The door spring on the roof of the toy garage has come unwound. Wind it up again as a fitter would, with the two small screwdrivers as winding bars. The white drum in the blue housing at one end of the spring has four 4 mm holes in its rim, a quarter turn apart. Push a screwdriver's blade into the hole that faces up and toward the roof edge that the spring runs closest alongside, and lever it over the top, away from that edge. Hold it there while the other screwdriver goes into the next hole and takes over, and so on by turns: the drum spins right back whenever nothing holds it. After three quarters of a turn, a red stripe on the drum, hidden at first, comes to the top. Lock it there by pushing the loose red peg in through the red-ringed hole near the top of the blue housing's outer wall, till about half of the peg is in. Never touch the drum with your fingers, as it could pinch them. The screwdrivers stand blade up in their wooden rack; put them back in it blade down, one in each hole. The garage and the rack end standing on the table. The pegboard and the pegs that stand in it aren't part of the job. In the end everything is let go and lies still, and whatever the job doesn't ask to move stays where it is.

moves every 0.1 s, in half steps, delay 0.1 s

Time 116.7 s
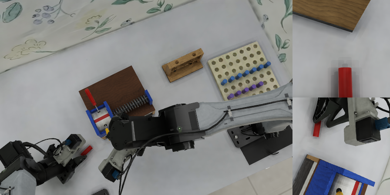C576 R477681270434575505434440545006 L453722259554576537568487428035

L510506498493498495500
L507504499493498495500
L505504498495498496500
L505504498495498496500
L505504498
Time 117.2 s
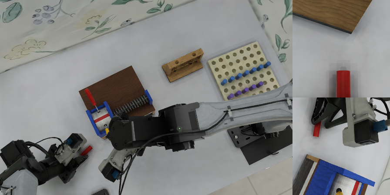C576 R477681270434575505434440545006 L453722259554576536568486429035

L503504497
L503502499
hold
hold
hold
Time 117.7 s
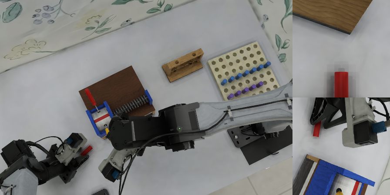C576 R477681270434575505434440545006 L454722259555576536569483429035

hold
L498500499499502502466
L498502499499502502466
L498500499499502502489
L497500501499500502490
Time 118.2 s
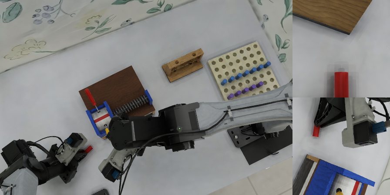C576 R477681270434575505434440545006 L454722259555575535568483429012

L497500501499500502490
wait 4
L496488500
L497476501
L492454510501504503490
L488432523505510504490
L479408541506520502490
L473390554506530500490
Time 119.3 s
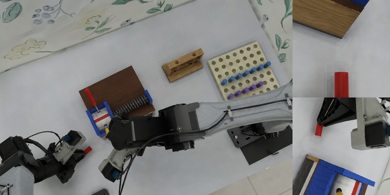C576 R477681270434575505434440545006 L454715259558576529566477428012

L472394562508536501490
L479404561508540501490
L497432549508534501490
L510454543509526499490
L517476527507516499490
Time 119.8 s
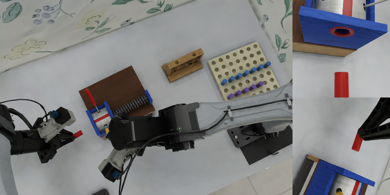C576 R477681270434575505434440545006 L451695270564575514548475416012

L516486520507508499490
L515492515
L513492516
L510490513
L505490509
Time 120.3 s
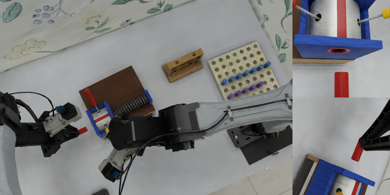C576 R477681270434575505434440545006 L454695271564576511544476413012

L503490508503496497490
L502490510505498498490
L502490510505498498490
L503490508505498498490
L501490507
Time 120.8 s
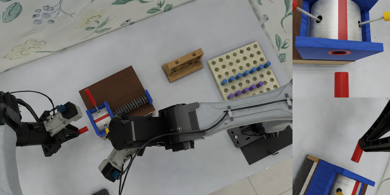C576 R477681270434575505434440545006 L454695272565575511544475414012

L502492505
L500492504
L499494502
L499496502
hold
